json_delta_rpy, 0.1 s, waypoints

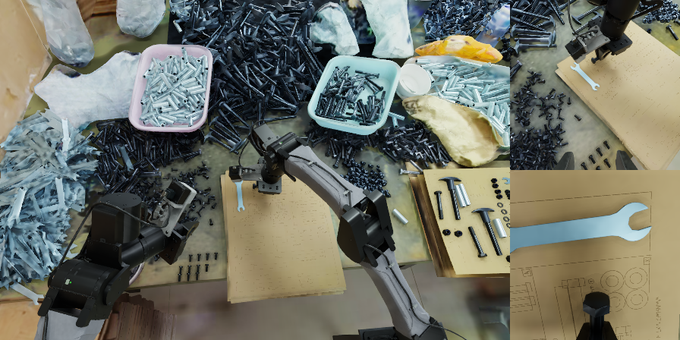R 442 -2 41, 8 21 -97, 99 -9 6, 9. L 268 176 268, 55 -49 -68, -66 -75 0, 34. Camera 46 48 870, 48 -3 -88, -8 -100 -1

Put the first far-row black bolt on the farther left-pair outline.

{"right": {"position": {"x": -7.1, "y": 3.8, "z": -6.0}, "rotation": {"roll": 0.3, "pitch": 1.7, "yaw": 4.6}, "grip": 0.00}, "left": {"position": {"x": -0.3, "y": 0.3, "z": -0.3}, "rotation": {"roll": 0.0, "pitch": -0.1, "yaw": -0.2}, "grip": 0.38}}
